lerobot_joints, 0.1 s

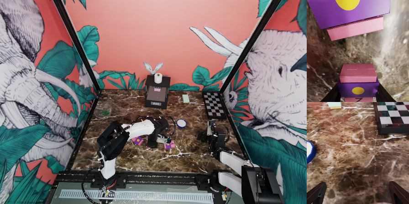R joints -1 66 13 17 1 2, 300 -308 50, 80 -3 -60, -5 -100 -1, 96. L joints -49 108 72 -54 -1 45, 219 57 24, -1 1 -100, -100 7 1, 54. Camera -115 53 863, 64 1 -77, 2 -100 1
{"right_j1.pos": -0.6, "right_j2.pos": 66.1, "right_j3.pos": 12.8, "right_j4.pos": 17.0, "right_j5.pos": 0.8, "right_j6.pos": 2.0, "right_grip.pos": 100, "left_j1.pos": -48.5, "left_j2.pos": 108.0, "left_j3.pos": 71.9, "left_j4.pos": -54.5, "left_j5.pos": -0.8, "left_j6.pos": 45.4, "left_grip.pos": 56}

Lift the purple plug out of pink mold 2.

{"right_j1.pos": -0.6, "right_j2.pos": 66.1, "right_j3.pos": 12.8, "right_j4.pos": 17.0, "right_j5.pos": 0.8, "right_j6.pos": 2.0, "right_grip.pos": 100, "left_j1.pos": -49.7, "left_j2.pos": 106.6, "left_j3.pos": 69.9, "left_j4.pos": -52.8, "left_j5.pos": -1.8, "left_j6.pos": 69.5, "left_grip.pos": 14}
